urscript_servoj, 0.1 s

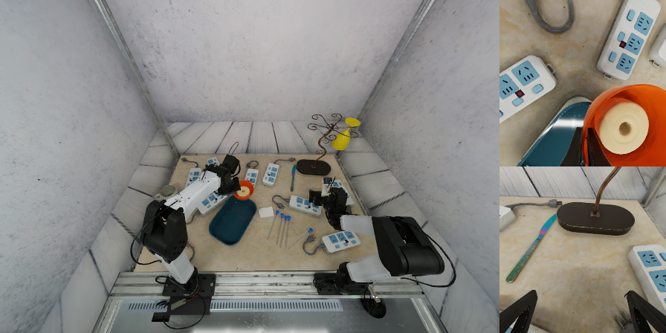R joints 0 90 26 35 4 -1, 396 -315 77, 88 -6 -48, -5 -100 5, 96. L joints -24 101 83 -52 -1 -35, 371 148 131, 31 -12 -94, 17 -97 18, 4. Camera -55 60 801, 66 0 -75, -1 -100 0
servoj([0.0077, 1.5691, 0.4563, 0.6081, 0.0692, -0.0205]) # right
rq_move(0) # right
servoj([-0.4128, 1.7683, 1.4441, -0.9115, -0.0153, -0.6170]) # left
rq_move(243) # left

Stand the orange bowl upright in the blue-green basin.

servoj([-0.4239, 1.6031, 1.3404, -0.8982, -0.0344, -0.6314]) # left
rq_move(255) # left
